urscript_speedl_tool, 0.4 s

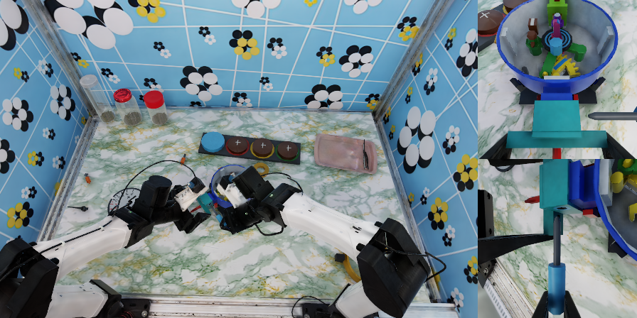R -31 777 308, -59 81 3, 71 50 50, 13. L -111 796 374, 63 63 45, 58 1 -82, 79. Camera 884, 1 83 56, 100 -1 0

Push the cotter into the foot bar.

speedl(in_tool([0.000, 0.000, 0.001, 0.00, 0.00, 0.00]), a=5) # right
rq_move(255) # right
speedl(in_tool([0.000, 0.000, 0.000, 0.00, 0.00, 0.00]), a=5) # left
rq_move(149) # left
